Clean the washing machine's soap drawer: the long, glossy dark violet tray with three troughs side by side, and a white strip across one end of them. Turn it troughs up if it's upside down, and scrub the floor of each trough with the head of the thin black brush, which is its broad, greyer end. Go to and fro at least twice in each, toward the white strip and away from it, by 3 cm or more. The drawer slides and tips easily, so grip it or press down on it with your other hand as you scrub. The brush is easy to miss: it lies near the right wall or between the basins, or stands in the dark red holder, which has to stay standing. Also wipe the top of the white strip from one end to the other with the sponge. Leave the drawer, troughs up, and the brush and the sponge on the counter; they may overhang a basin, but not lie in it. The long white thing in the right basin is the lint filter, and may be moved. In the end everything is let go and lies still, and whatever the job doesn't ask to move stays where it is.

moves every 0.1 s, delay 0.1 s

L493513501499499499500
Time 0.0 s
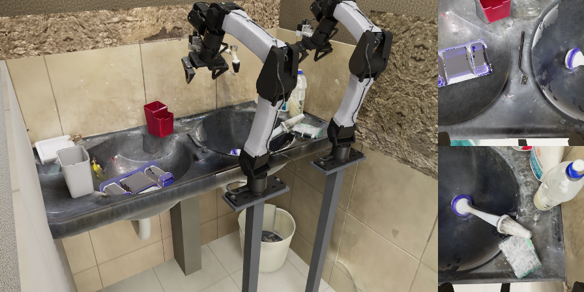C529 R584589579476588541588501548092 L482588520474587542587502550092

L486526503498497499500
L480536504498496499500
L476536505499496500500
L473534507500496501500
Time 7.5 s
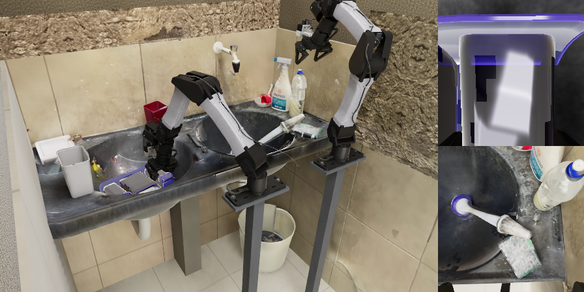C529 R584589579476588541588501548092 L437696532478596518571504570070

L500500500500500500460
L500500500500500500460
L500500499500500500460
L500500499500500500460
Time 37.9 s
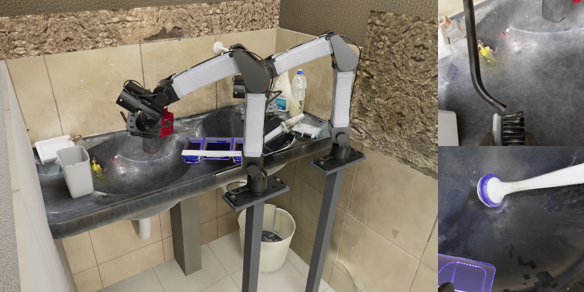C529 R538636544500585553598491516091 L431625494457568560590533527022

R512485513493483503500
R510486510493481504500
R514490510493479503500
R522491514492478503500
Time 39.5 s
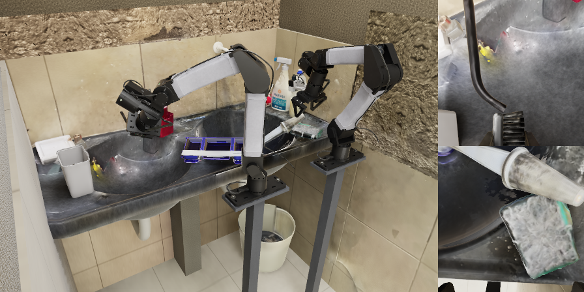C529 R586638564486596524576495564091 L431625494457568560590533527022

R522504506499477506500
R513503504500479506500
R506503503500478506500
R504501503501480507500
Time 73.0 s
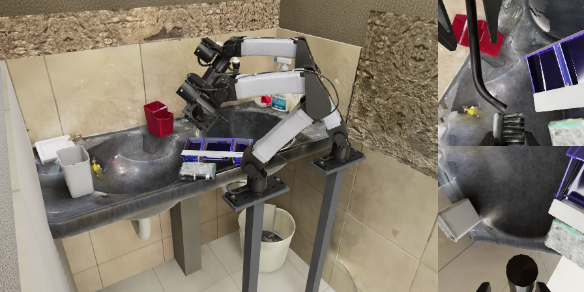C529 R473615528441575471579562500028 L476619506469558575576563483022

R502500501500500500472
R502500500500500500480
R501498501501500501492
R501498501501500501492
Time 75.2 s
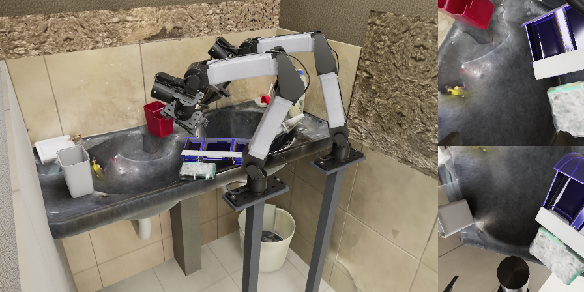C529 R484614528433573485570568521008 L463618498478574563585546475074

R505496506528492515493 L482511500488492486500
R503494505528492515493 L485511501488492486500
R501493504529492515493 L487512501488492486500
R499493504529492516493 L491513502488492486500
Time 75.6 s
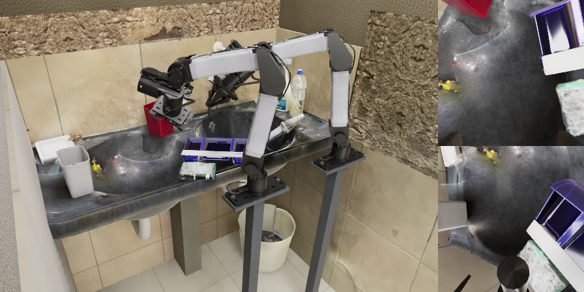C529 R489614528426567496559569542008 L456620501483581556589537474074

R499494504528492515493 L494514502488492486500
R497494504528492515493 L496515504487492486500
R495493503528493516493 L499516505487492486500
R494493502529493516493 L502517507487491486500
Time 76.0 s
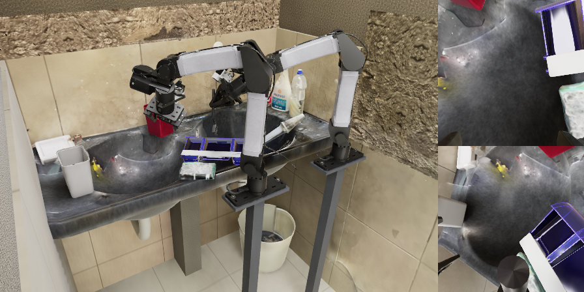C529 R491615528418557505547562562008 L452623506489586549593527473074

R493492501529493517493 L505517507487491486500
R491491501529493517493 L507518508487491486500
R489490501529493517493 L509518509486491486500
R487489499529493518493 L512519510486491486500
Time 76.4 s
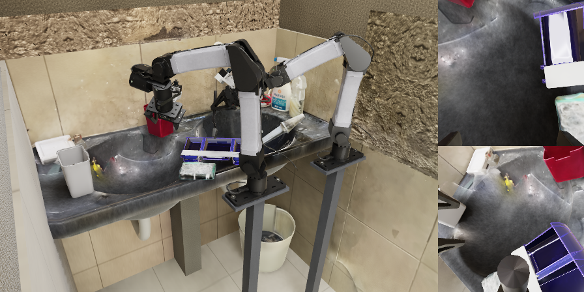C529 R491617528412546510535550579008 L453627513496591542595516474074

R487489498529493518493 L514520510486492487500
R486492497528493518493 L515520510486491487500
R485496497528493517493 L515520510485491487500
R487499499521496512493 L511515503487492490500
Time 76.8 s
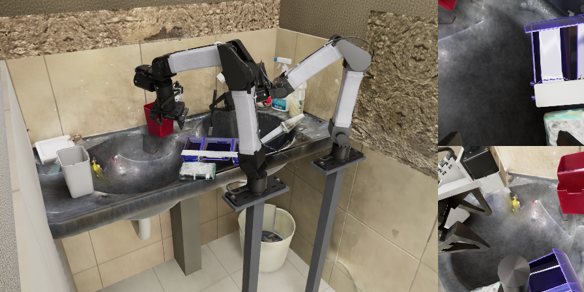C529 R490615527405528512521533592008 L456631520504594535597505476074

R488503498520496510493 L510514502488493491500
R489503497519496509493 L510513500488493491500
R490506496518496509493 L510513502488493491500
R492510496513497505493 L509512498489494493500
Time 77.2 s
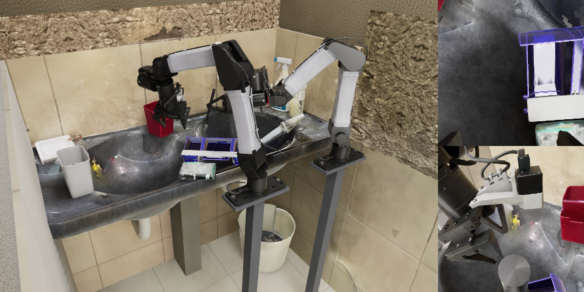C529 R487614527402517512516519597008 L458634525509595530598498479074

R493509495512497505493 L509511495490494493500
R494507495511497505493 L507510494490495494500
R494510494511496504493 L507510496490496494500
R494513494510496503493 L508511497490496494500
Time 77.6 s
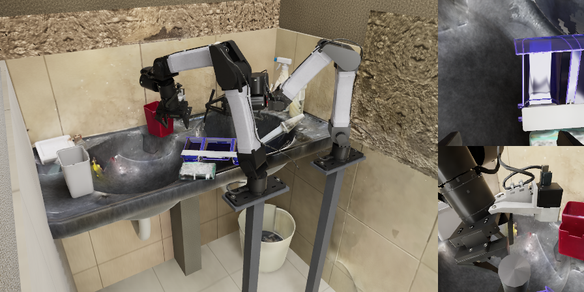C529 R486614527401510512514511599008 L460636527511596528598494481074

R494513494510496503493 L508510496490496494500
R494513493509496503493 L508510495490496493500
R495513493508496502493 L506509493491496494500
R496513493506496501493 L506508491491496495500
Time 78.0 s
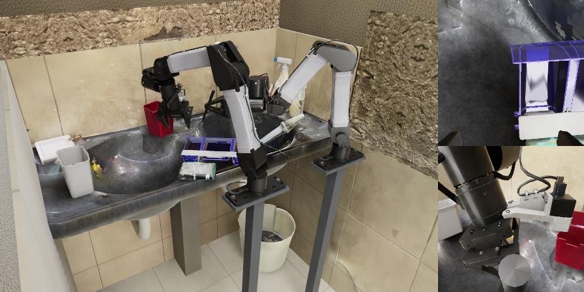C529 R486614527401505512513504599008 L461637530513596526598491482074

R497513493504496500493 L506507489492497496500
R497514494503497499493 L505506489492497496500
R497516494502497498493 L505506489492497496500
R497517494502497498493 L504506489492497496500
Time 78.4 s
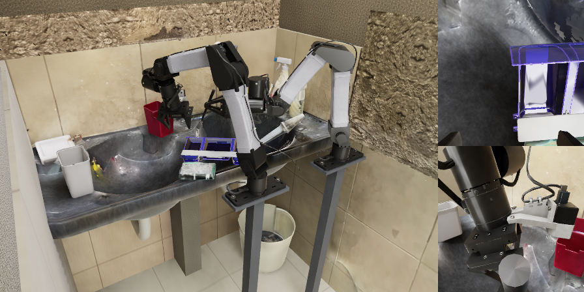C529 R485613527401503512512502599008 L461637530514596524598490483074

R498515495501497498493 L504505490493498497500
R498508496 L503503493495499498500
R499500497 L502501496
R499497498
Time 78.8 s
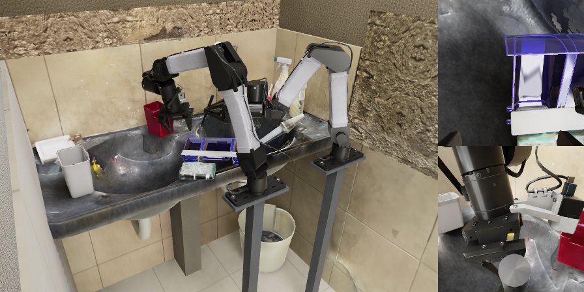C529 R485618525401505509509501600008 L462639527516597519598486486074

hold
hold
hold
hold
R498505501 L501514506501500500460
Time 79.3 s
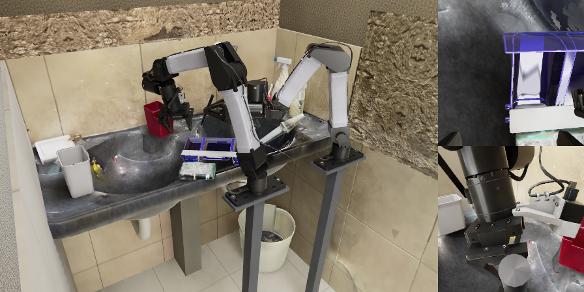C529 R485617525400505509509501600008 L462639527516597518598486486074

R497510500 L502527511502500500460
R498509500 L502526510502500500479
R498509500 L502530510
R498506500 L500528510503499501500
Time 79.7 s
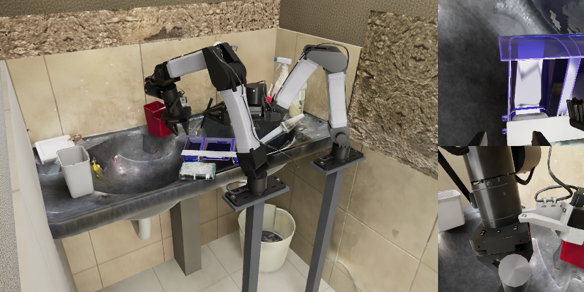C529 R484620525401506509509501600008 L464645529518597517598485485035

R498506500 L500523509504499502500
R498508499 L501523508503499501500
R499506499 L500520508503499501500
R499506500 L501520507503499501500
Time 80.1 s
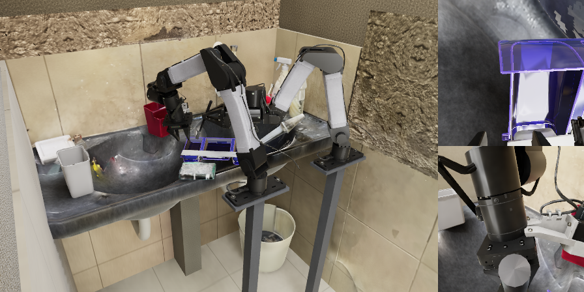C529 R483623524400505508508501600008 L464651530517597518598485486035

R499505501 L501518506
R500503502 L502516504
R501502501 L502514504502500500500
L504514502
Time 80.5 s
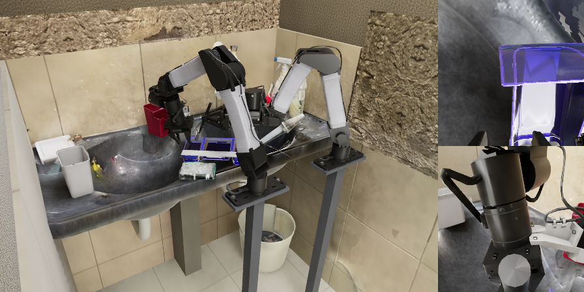C529 R483624524400505508508500600008 L465654531517597518598485486035

R501501501 L505514502501500499500
R501502501 L506514501
R501503502 L504511501
R501503501 L502509501
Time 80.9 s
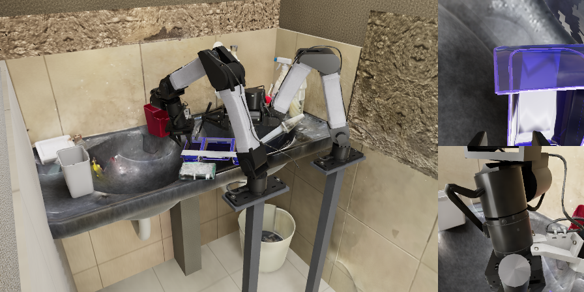C529 R483624524400504508508500600008 L466657531518597517598484486035

R501503501 L501507502
R501502501 L501506502
L501506501
L502506501
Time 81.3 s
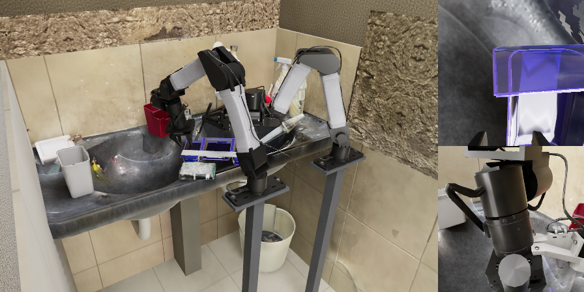C529 R483625524400505508508500600008 L466657531517597517598485486035

L502505501
L501503502
L500501502
hold
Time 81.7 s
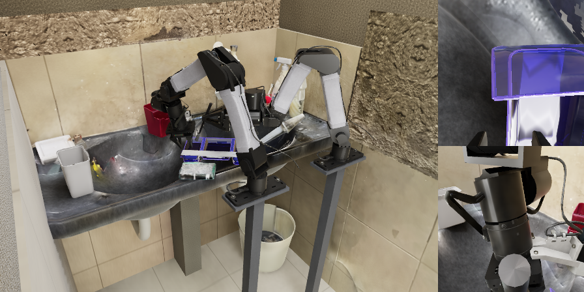C529 R483625524400505508508500600008 L466658531517597518598485486035

hold
hold
hold
hold
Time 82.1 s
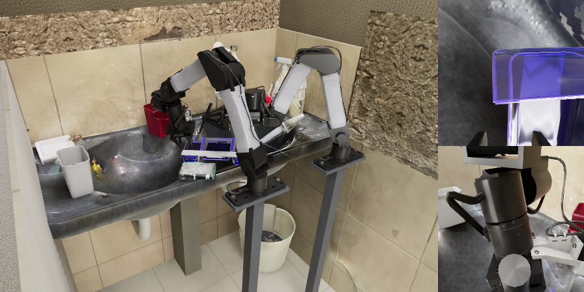C529 R483625524400505508508500600008 L467658531518597519598485486035

hold
R499502501 L500500499500500499465
R498505501 L500500499500500499465
R497507501 L500500499500500499486
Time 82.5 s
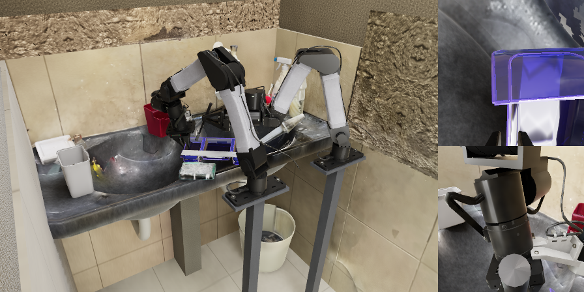C529 R483625524400505508508500600008 L467658532518597519598485486002

R497509501
R497507501
R500500500500500500493 L500500500
R500500500
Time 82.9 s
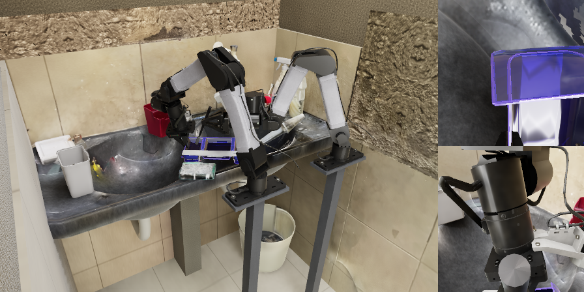C529 R483629524401506508508500600008 L467658532518597519598485486002

hold
hold
R499501500
R498504501
R497506501
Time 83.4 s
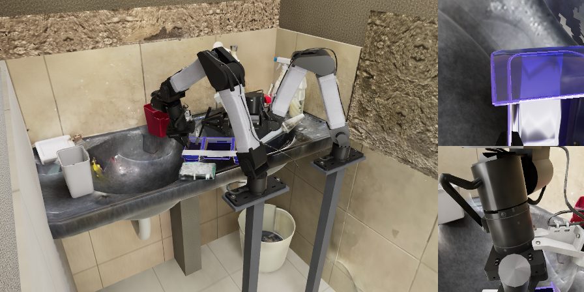C529 R483629524401506508508500600008 L467658532518597519598484486002

R496508501
R496507501
R495504501
R495503501
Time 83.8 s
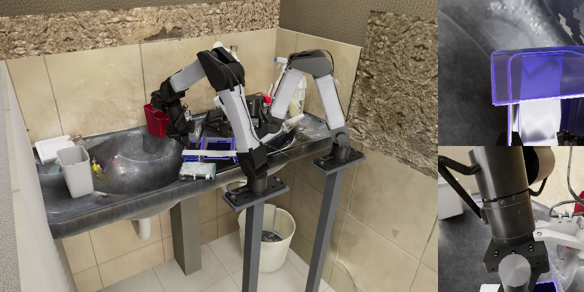C529 R482633524401508508508500600008 L467658532518597519598484486002

R494503501
R494501501
R494501501
R495500501501500503493
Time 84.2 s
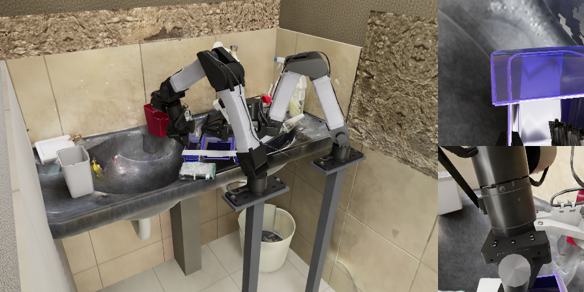C529 R482636524401509508508500600008 L467658532518596519598484486002

R495500501501500503493
R495502501
R495504501
R495506501
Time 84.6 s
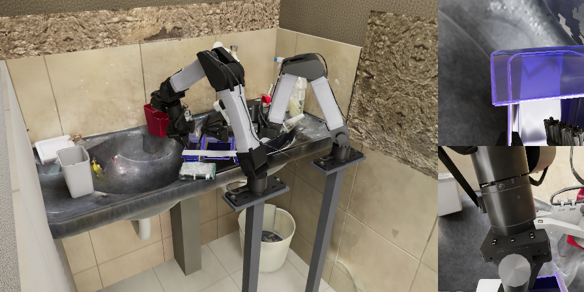C529 R482636524401505508509500600008 L467658532519596519598484486002

R500500500
R500500500500500500493
hold
hold
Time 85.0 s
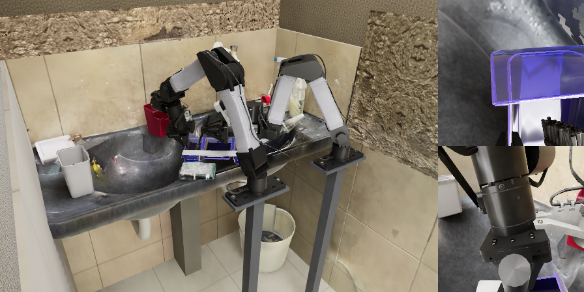C529 R482636524400504508508500600008 L467658532519596519598484486002

R497506487500497499493
R494512473500493498493
R494513465500492498493
R494513464500491498493
R495510489499496497493
R496508508499499497493
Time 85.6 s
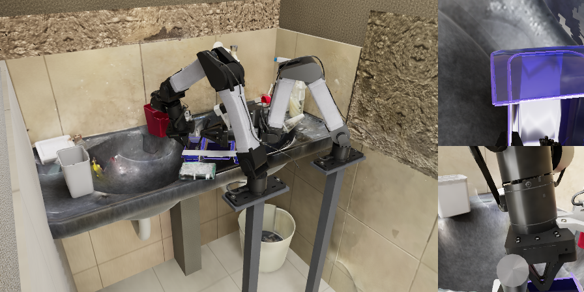C529 R482637519400503507507499600008 L467658532519596519598484486002

R497506522499502496493
R497504534498505496493
R497504533498505496493
R498504537499507496493
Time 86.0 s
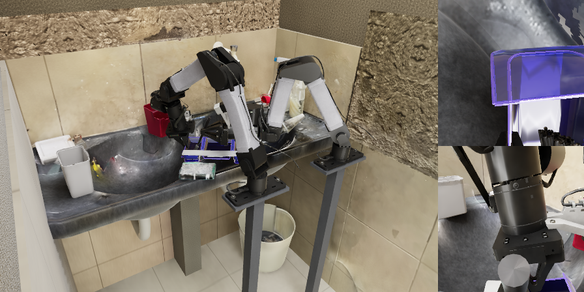C529 R482636525400502509509500600008 L467658532519596519598484486002

R498503539499508496493
R498504535499507495493
R498504530500507495493
R497507505500501495493
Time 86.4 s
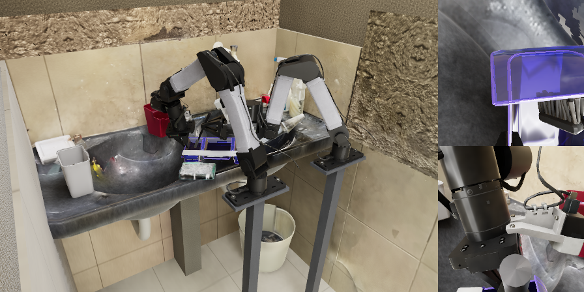C529 R482636532401502513513501599008 L467658532519596519598484486002

R496509487500498495493
R495510473500495495493
R495512461500492495493
R496512464500492495493
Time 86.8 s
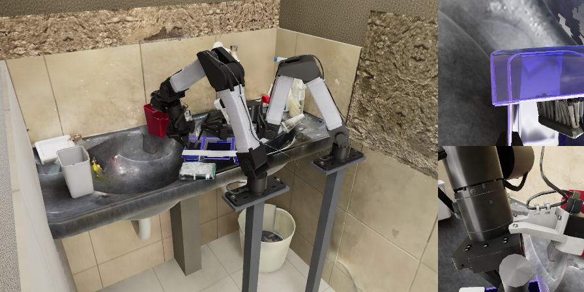C529 R481636526400502510510501600008 L467658532519596519598484486002

R497513467500492495493
R498514470501493495493
R498514474501494495493
R498514474500493495493
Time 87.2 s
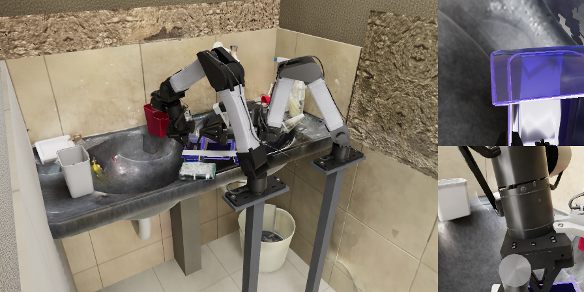C529 R481636520400502507507500600008 L467658532519596519598484486002

R499513490499496495493
R500511505499498496493
R500509520499501496493
R501507533499504496493
